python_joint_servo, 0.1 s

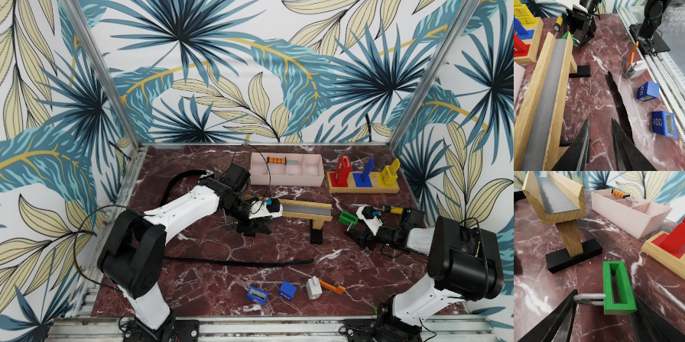R joints -25 94 31 2 -60 -63, 311 -282 46, 55 70 -45, 80 -60 5, 63. L joints -31 98 70 -39 43 58, 261 11 136, -13 -73 -67, -99 16 1, 29. Camera -116 55 865, 63 -1 -77, -1 -100 1
right.servo_j([-0.430, 1.645, 0.534, 0.031, -1.046, -1.103])
right.gripper.move(0.063)
left.servo_j([-0.548, 1.710, 1.222, -0.679, 0.746, 1.017])
left.gripper.move(0.029)

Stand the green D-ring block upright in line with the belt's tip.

right.servo_j([-0.360, 1.467, 0.593, -0.349, -0.842, -1.254])
right.gripper.move(0.022)
left.gripper.move(0.030)
